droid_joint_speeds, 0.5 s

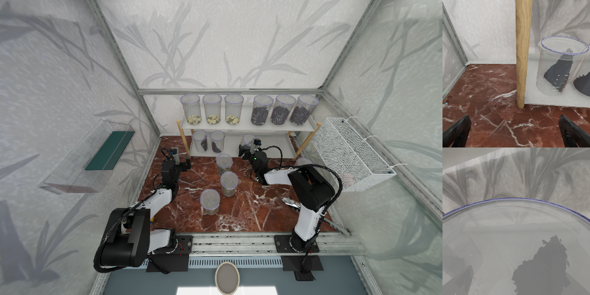R joints 26 112 52 54 14 14, 493 -103 160, 97 22 -9, 19 -95 -23, 88. L joints -2 77 28 35 -4 -1, 402 300 170, 97 4 -26, 4 -100 0, 93. Camera -53 61 802, 64 0 -77, -1 -100 0

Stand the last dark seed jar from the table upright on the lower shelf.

[-0.04, 0.43, 0.41, 0.06, -0.34, -0.30, 0.49, 0.00, 0.00, 0.00, 0.00, 0.00, 0.00, 0.00]
